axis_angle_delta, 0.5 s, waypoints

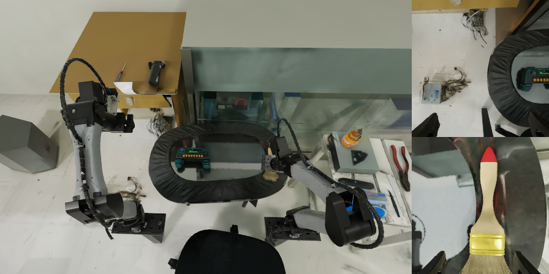R 259 -247 58, 43 1 -90, -8 -100 -5, 67. L 274 353 312, 47 0 -88, 1 -100 1, 93. Camera -191 14 977, 54 3 -84, 4 -100 -2

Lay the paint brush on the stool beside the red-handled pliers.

right position: 0.2 -0.7 -0.8; rotation: -0.84 0.17 -0.51 3.0; gripper: 6.8
left position: 0.0 0.0 0.0; gripper: 9.3
